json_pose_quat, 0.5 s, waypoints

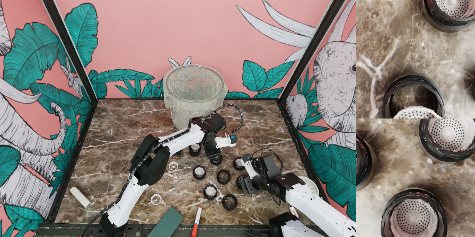R 200 -233 58, 40 15 -90, 34 -94 0, 71. L 330 -110 68, 4 -40 -92, -99 -13 1, 43. Camera -141 64 890, 64 0 -77, 1 -100 0
{"right": {"position": [0.200, -0.233, 0.058], "rotation": [0.039, -0.961, -0.170, -0.217], "gripper": 0.071}, "left": {"position": [0.330, -0.110, 0.068], "rotation": [0.140, 0.737, -0.644, 0.151], "gripper": 0.043}}

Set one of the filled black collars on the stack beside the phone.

{"right": {"position": [0.212, -0.228, 0.035], "rotation": [0.040, -0.959, -0.175, -0.219]}, "left": {"position": [0.333, -0.118, 0.056], "rotation": [0.140, 0.741, -0.637, 0.161], "gripper": 0.000}}
